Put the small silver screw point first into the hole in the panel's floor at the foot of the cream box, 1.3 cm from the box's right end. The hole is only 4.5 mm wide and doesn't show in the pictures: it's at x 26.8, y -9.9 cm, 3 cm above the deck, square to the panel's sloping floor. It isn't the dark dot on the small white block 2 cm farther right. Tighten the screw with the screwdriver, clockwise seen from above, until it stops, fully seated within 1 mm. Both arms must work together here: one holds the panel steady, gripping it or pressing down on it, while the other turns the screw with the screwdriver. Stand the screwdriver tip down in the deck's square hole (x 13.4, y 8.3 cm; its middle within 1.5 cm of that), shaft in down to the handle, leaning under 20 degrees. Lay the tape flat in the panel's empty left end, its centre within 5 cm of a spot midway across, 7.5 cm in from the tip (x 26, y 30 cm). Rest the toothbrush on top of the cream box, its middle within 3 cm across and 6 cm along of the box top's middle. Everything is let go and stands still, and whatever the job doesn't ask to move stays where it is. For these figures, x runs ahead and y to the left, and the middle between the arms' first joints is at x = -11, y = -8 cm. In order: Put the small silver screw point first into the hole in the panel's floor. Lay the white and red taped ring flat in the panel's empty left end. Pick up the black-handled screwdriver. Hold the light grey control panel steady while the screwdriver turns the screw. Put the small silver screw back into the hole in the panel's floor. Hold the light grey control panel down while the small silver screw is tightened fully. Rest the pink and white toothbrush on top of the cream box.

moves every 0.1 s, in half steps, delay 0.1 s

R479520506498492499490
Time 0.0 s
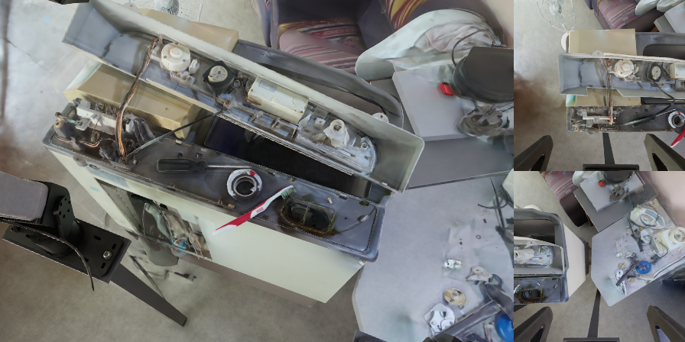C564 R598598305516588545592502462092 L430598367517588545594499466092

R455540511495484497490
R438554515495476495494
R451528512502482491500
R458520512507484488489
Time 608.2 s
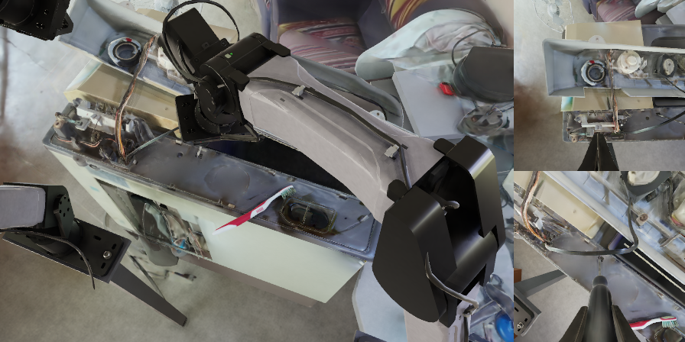C564 R480641336475591532595516528023 L427614365519585548593499464000

R505504495
R503504495
R503504495
R503502495
R503502495
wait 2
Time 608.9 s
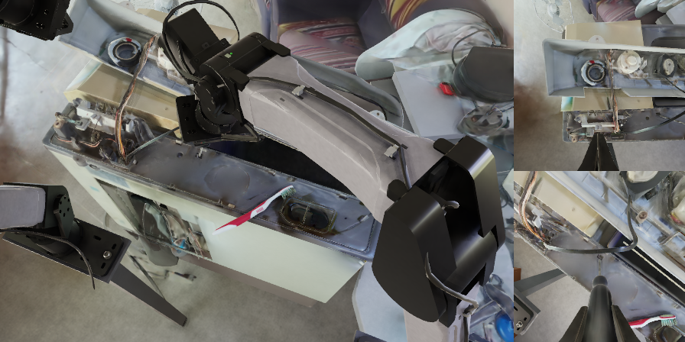C564 R480641336476592531595516528023 L427614365519585548593499464000

hold
R498508501
R495514504498500499490
R493520506
R492522508
R494524508497500497490
R492528508
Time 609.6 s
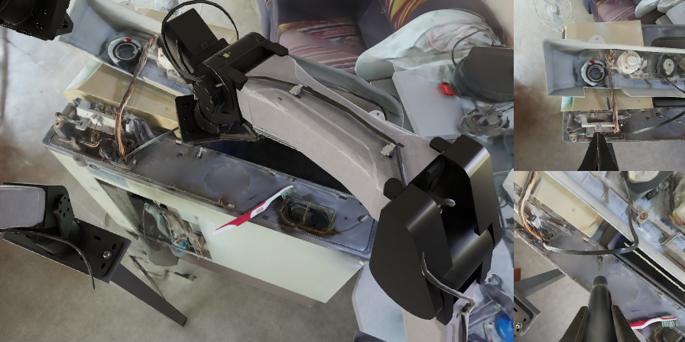C564 R480642336476592531595516528023 L427614365519585548593499464000

R492530508
R493518506
R495510505
R497508503
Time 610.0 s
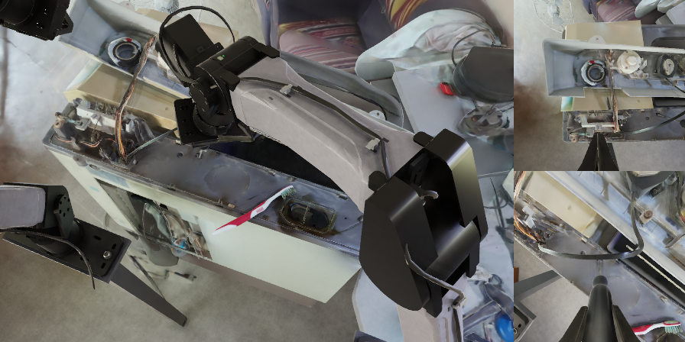C564 R479645337477593530595515527023 L427614365519585548593499464000

R497506503
R497506503
R497506505
R497506505
R497504503
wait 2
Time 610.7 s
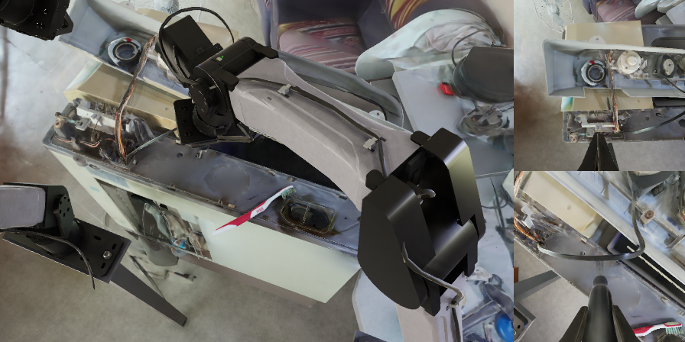C564 R479646337477593529595515527023 L427614365519585549593499464000

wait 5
R494512510495498497490
R488522518493496496490
R483536521490496493490
R481548522490494493490
R481562520490496493490
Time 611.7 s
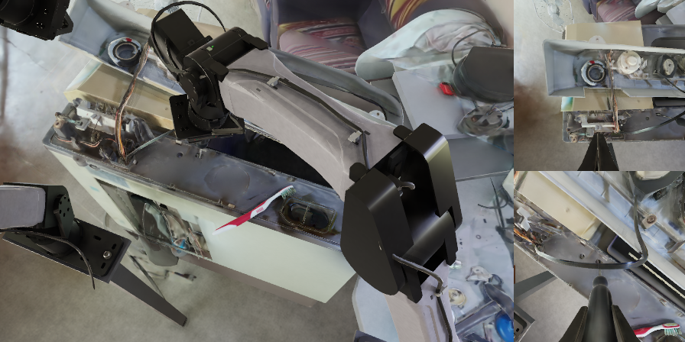C564 R477647340481594527595512527023 L427614365519585549593499464000

R485570513488496495490
R490544503491496498490
R496516501
R498504501498496501490
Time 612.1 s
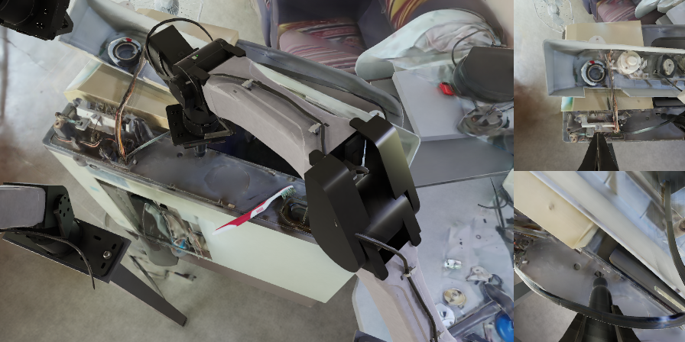C564 R474659342484596522596510527023 L427614365519585549593499464000

R496508501
R495512504496496499490
R496508501
R498512501
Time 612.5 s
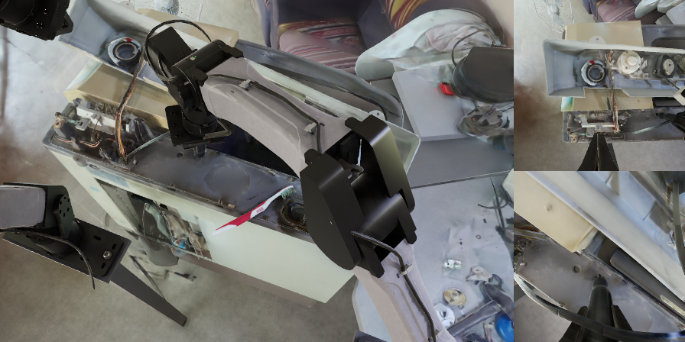C564 R474660343484596521596510528023 L427614365519585549593499464000

R498516501
R496522501
R496524501
R496524501
R496524501
R496524501
R496524501
R496524501
R496524501
R497522503
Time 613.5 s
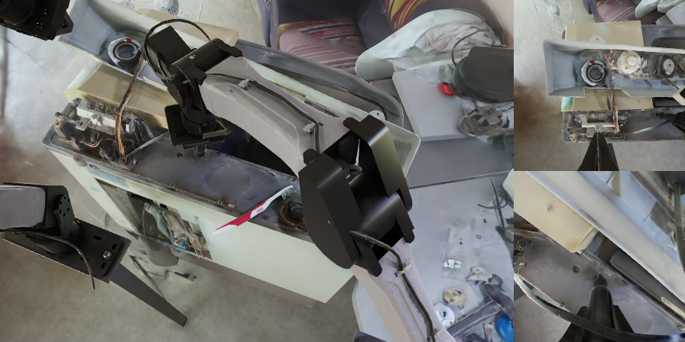C564 R474660343484597521595509528023 L427614366519585549593499464000

R497522503
R499522502
R499522502
R499522502
R499522502
R499522502
R497518503
R497512503
R497512503498500499516
R499512502498500499516
R500510500496500499511
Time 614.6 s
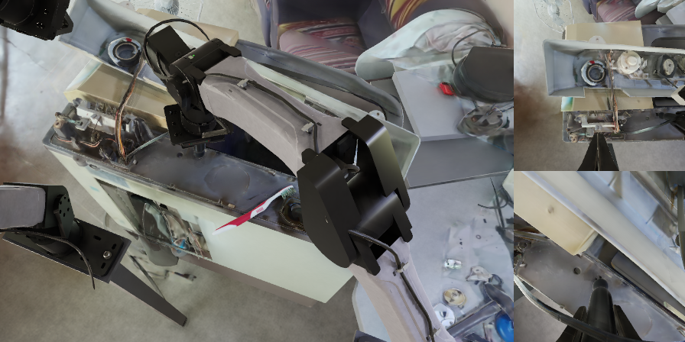C564 R473662343485597521595509529032 L427614366519585549593499464000

R503488497
R502472499
R502468499
R506446492506500507500
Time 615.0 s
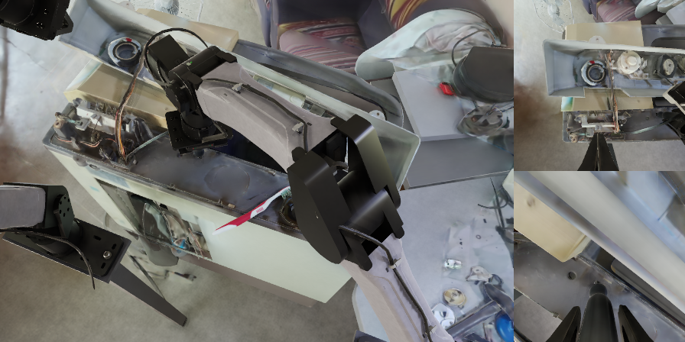C564 R473665343486597519595508529038 L427614366519585549593499464000

R512422484508500508500
R520400476511496509500
R523382473514492513500
R533402470514478504500
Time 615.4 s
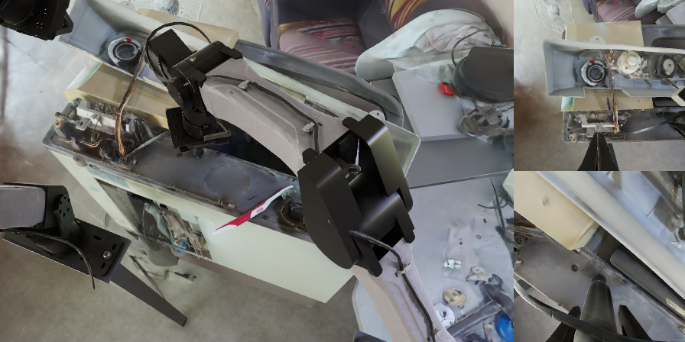C564 R474659342484596521595510529038 L427614366519585549593499464000

R543434467512466497500
R548468466507456488500
R550484465506450484500
R548484466506446484500
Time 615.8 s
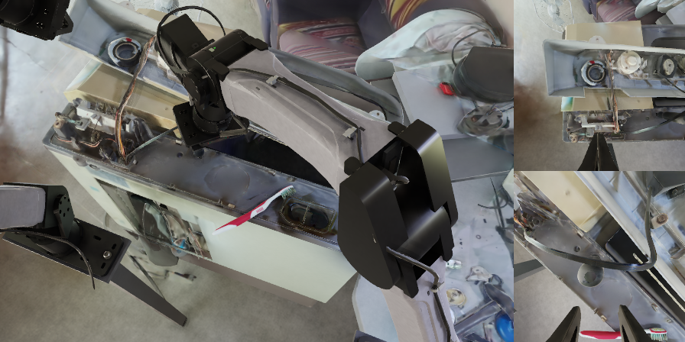C564 R479650338482596523591508541038 L427614366519585549593499464000

R550478463506446484500
R545476462506444486500
R547478460506444484500
R546486456506444484500
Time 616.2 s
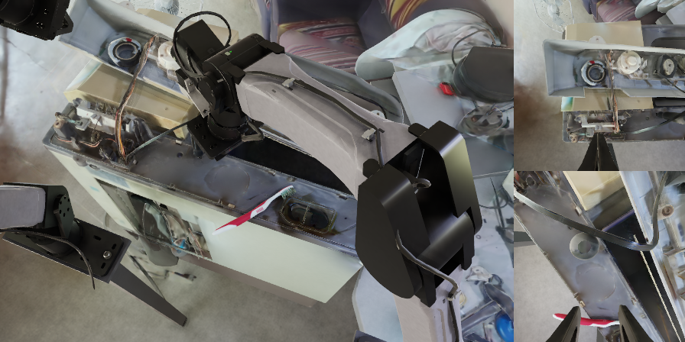C564 R486651335485597520576499565038 L427614366519585549593499464000

R543490455506444484500
R539494456506444486500
R535492461509444487500
R532494466509444489500
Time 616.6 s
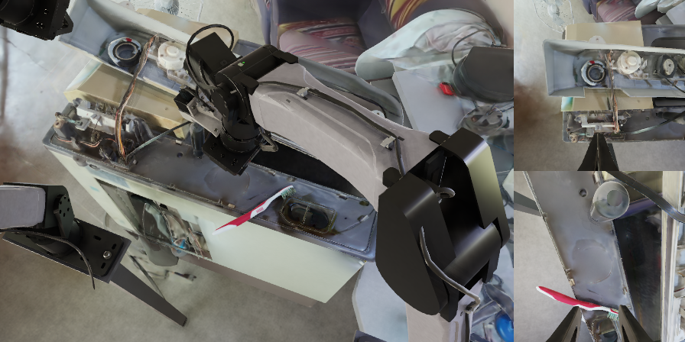C564 R492652329488598516556494583038 L427614366519585549593499464000

R529496469511442489500
R527498470512442490500
R526500468512444490500
R526500468512444490500
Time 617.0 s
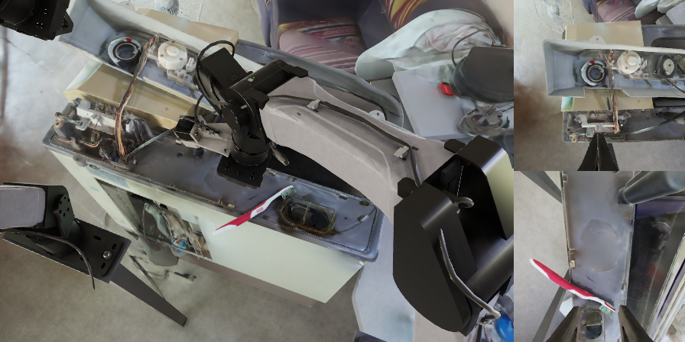C564 R495654324489598514531490595038 L427614366519585549593499464000

R524500468514444490500
R522502469514442490500
R522504467514442490500
R521508471514442490495
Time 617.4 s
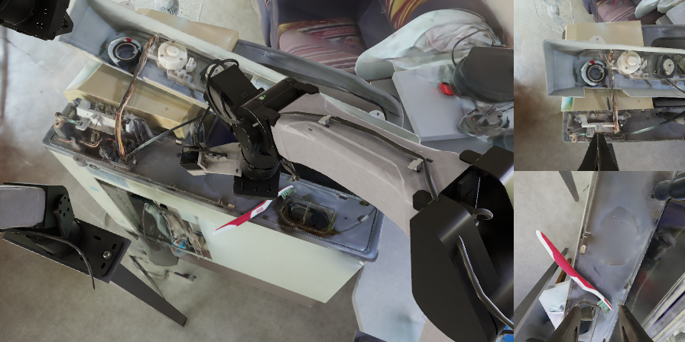C564 R499657319490599513504487599038 L427614366519585549593499464000

R521512471514442490495
R516518477512444490500
R512520482512448490500
R507516488512458492500
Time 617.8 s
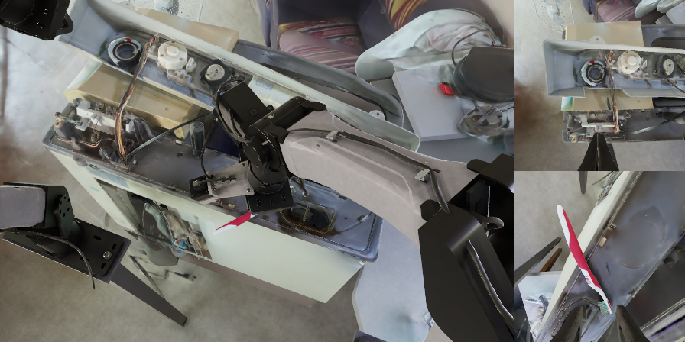C564 R501661316490599513478485596033 L427614366519585549593499464000

R506514490510464493500
R506512492509472493500
R506512490509474493500
R507516490506478492500
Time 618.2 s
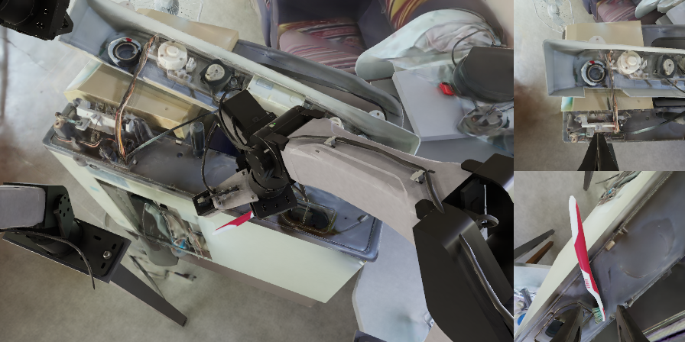C564 R501664316489598514463483591033 L427614366519585549593499464000

R511520487504478491500
R509522487504480491500
R510522485502484491500
R512522482500490492500
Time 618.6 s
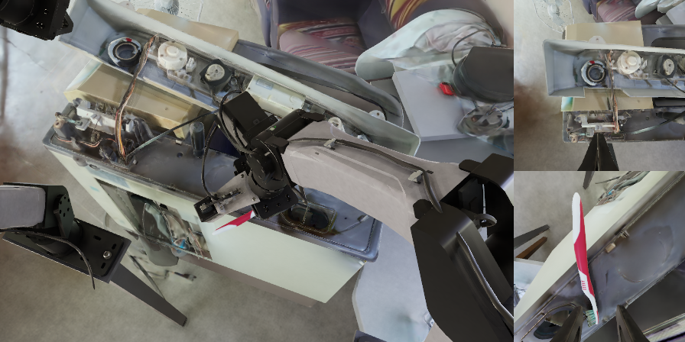C564 R501665317488598516454480586033 L427614366519585549593499464000

R512518482500494492500
R512518482498496492500
R514518482498496492500
R513516480498496492500
